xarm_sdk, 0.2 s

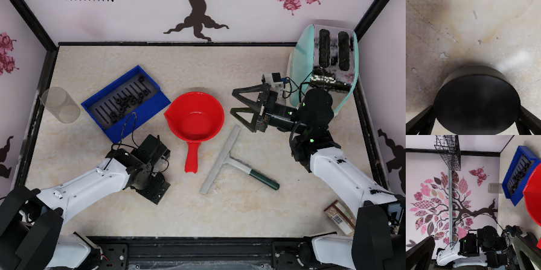R 349 -95 261, 36 93 -5, 2 -6 -100, 92. L 202 155 17, 5 -3 -100, -55 -83 0, 93. Camera -1 -4 875, 40 -1 -92, -1 -100 0
right.set_servo_cartesian([348.9, -95.2, 261.5, -92.7, -2.1, -20.9])
right.set_gripper_position(843)
left.set_servo_cartesian([201.9, 155.2, 16.9, -179.9, -3.5, -33.7])
left.set_gripper_position(845)

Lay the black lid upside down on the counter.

right.set_servo_cartesian([349.2, -95.1, 261.4, -92.7, -2.1, -20.9])
right.set_gripper_position(850)
left.set_servo_cartesian([206.2, 151.2, 33.3, -180.0, -7.7, -33.7])
left.set_gripper_position(850)
